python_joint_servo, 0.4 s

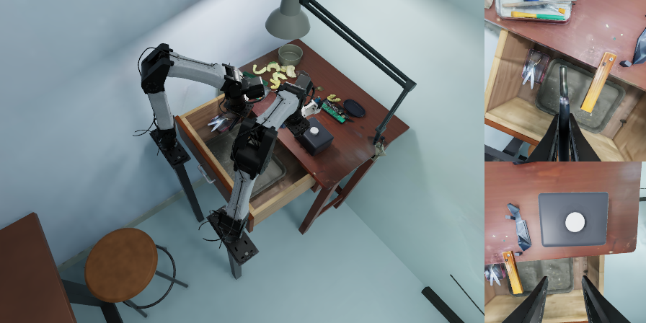R joints 24 112 98 -61 9 27, 406 -79 126, 29 -3 -96, -8 -100 1, 50. L joints -26 93 66 -55 -15 -48, 301 133 87, 24 17 -96, 40 -92 -7, 15. Camera -129 -483 1002, 29 41 -87, 81 -58 -1
right.servo_j([0.420, 1.954, 1.708, -1.068, 0.149, 0.472])
right.gripper.move(0.050)
left.servo_j([-0.451, 1.622, 1.144, -0.952, -0.257, -0.837])
left.gripper.move(0.015)

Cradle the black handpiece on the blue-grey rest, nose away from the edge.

right.servo_j([0.319, 1.671, 1.473, -1.053, 0.098, 0.338])
right.gripper.move(0.051)
left.servo_j([-0.413, 1.759, 1.356, -0.895, -0.168, -0.549])
left.gripper.move(0.009)
